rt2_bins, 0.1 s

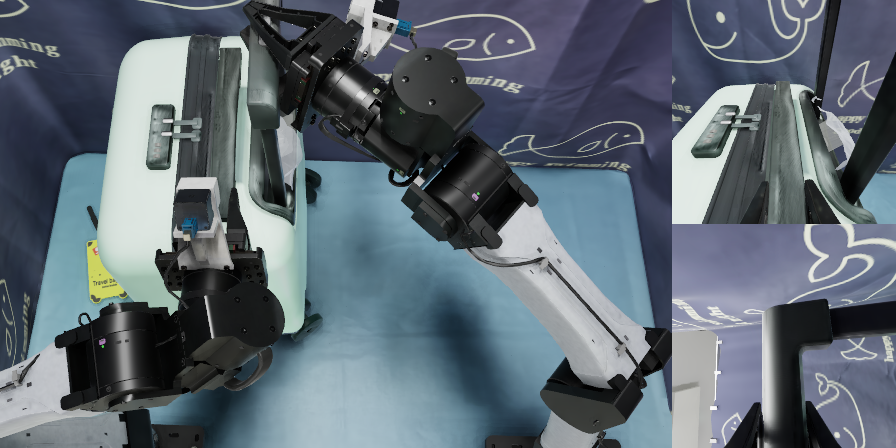R 328 96 572, 58 80 15, -5 22 -98, 31. L 219 141 425, 99 4 -16, 4 -100 1, 26. Camera -79 10 1061, 40 1 -92, 3 -100 0

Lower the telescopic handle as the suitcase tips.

0 127 129 128 129 127 129 177 128 128 128 128 128 128 255
